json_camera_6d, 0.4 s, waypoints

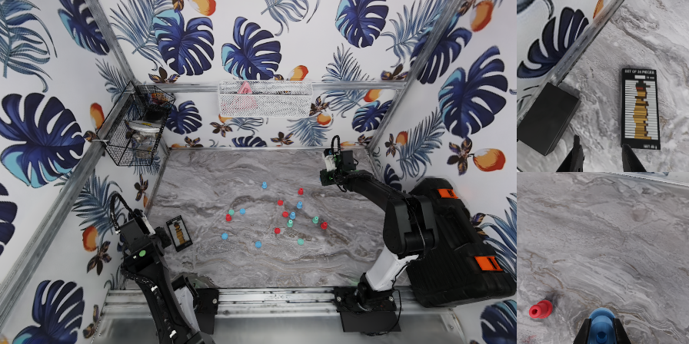R 295 16 959, -14 -2 99, 98 -18 13, 16. L -363 231 749, -36 7 93, 82 -44 35, 33. Camera 884, -1 -63 -78
{"right": {"position": [0.295, 0.016, 0.959], "rotation": [-0.174, -0.984, -0.048, 0.975, -0.179, 0.129], "gripper": 0.016}, "left": {"position": [-0.363, 0.231, 0.749], "rotation": [-0.438, -0.893, -0.100, 0.825, -0.444, 0.350], "gripper": 0.033}}

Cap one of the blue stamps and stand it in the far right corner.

{"right": {"position": [0.433, -0.043, 1.047], "rotation": [0.057, -0.998, -0.009, 0.997, 0.057, -0.051], "gripper": 0.000}, "left": {"position": [-0.363, 0.231, 0.749], "rotation": [-0.438, -0.893, -0.099, 0.825, -0.443, 0.350], "gripper": 0.033}}
